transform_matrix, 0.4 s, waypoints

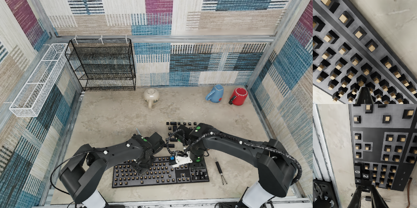R 164 -106 83, -18 -1 -98, 98 3 -18, 14. L 182 120 29, -3 1 -100, 74 -68 -3, 0. Camera -117 55 899, 63 0 -78, -2 -100 -2
right matrix: -0.034 0.984 -0.175 0.164 0.999 0.033 -0.009 -0.106 -0.003 -0.175 -0.985 0.083; gripper: 0.014
left matrix: 0.677 0.736 -0.027 0.182 0.736 -0.676 0.014 0.120 -0.008 -0.029 -1.000 0.029; gripper: 0.000

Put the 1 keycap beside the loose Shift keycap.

right matrix: 0.036 0.984 -0.174 0.314 0.999 -0.036 0.001 -0.084 -0.006 -0.174 -0.985 0.076; gripper: 0.000
left matrix: 0.681 0.733 -0.008 0.186 0.733 -0.681 -0.001 0.116 -0.006 -0.006 -1.000 0.012
